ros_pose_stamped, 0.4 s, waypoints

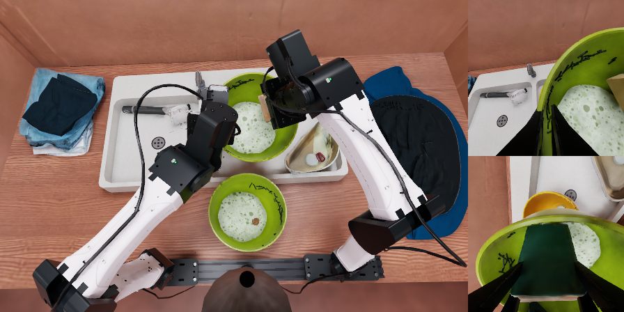R 358 -61 316, 41 23 -89, -85 -26 -46, 55. L 353 75 320, 87 -4 -49, -11 -99 -12, 7. Camera 3 19 887, 38 2 -93, -3 -100 -4
right_pose: {position: {x: 0.3575, y: -0.0615, z: 0.3163}, orientation: {x: -0.786, y: 0.570, z: -0.101, w: 0.216}}
right_gripper: {position: 0.0546}
left_pose: {position: {x: 0.3529, y: 0.0749, z: 0.3199}, orientation: {x: -0.859, y: 0.075, z: -0.506, w: 0.023}}
left_gripper: {position: 0.0069}

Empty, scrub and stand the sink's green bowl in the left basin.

right_pose: {position: {x: 0.3129, y: -0.0684, z: 0.2991}, orientation: {x: -0.790, y: 0.593, z: -0.033, w: 0.153}}
right_gripper: {position: 0.0142}
left_pose: {position: {x: 0.3538, y: 0.0779, z: 0.3210}, orientation: {x: -0.859, y: 0.067, z: -0.506, w: 0.033}}
left_gripper: {position: 0.0000}
